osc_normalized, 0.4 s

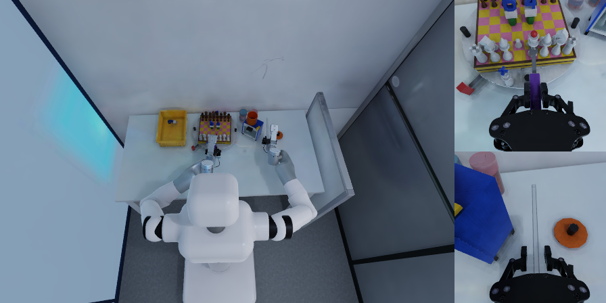R 617 -304 49, 82 -5 -58, -6 -100 0, 26. L 510 31 105, 80 -10 -58, -13 -99 0, 16. Camera -175 -29 1339, 47 -1 -88, 0 -100 1

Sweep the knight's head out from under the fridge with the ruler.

[0.000, 0.000, 0.000, 0.000, 0.000, 0.000, 0.25, 0.011, -0.001, 0.061, 0.000, 0.000, 0.000, 0.99]
